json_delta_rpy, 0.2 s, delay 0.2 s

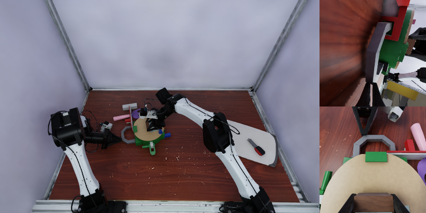R 394 130 74, -15 70 -70, 98 21 0, 46. L 336 286 24, 15 -90 -40, 17 -37 91, 5. Camera -155 47 862, 66 2 -75, 1 -100 -2

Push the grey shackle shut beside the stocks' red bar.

{"right": {"grip": 0.00}, "left": {"position": {"x": -1.0, "y": 5.1, "z": 0.7}, "rotation": {"roll": 0.2, "pitch": 0.2, "yaw": 0.0}, "grip": 0.04}}
